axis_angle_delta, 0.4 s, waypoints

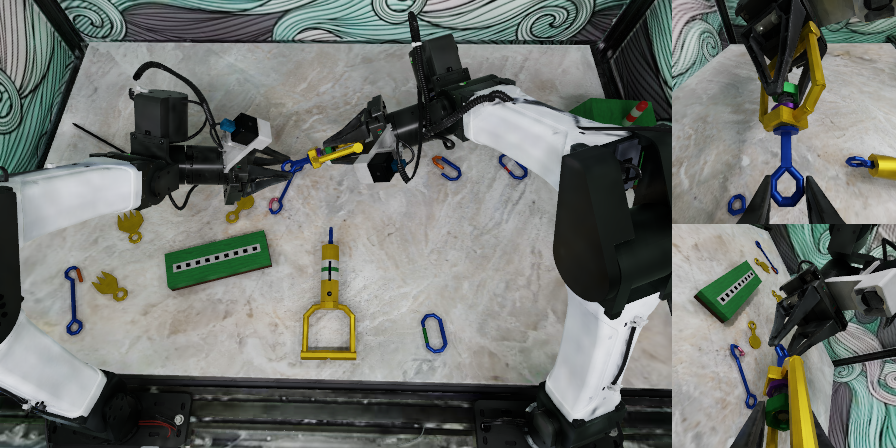R 377 0 151, -13 92 -36, 47 38 80, 24. L 362 84 126, 20 -92 -35, -98 -19 -7, 24. Camera -2 -18 698, 42 3 -91, 2 -100 -2

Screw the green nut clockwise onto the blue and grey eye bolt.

right position: -0.4 0.2 0.1; rotation: -0.85 -0.07 0.52 0.3; gripper: 0.0
left position: -0.1 -0.3 0.4; rotation: -0.72 -0.43 -0.54 1.1; gripper: 0.0
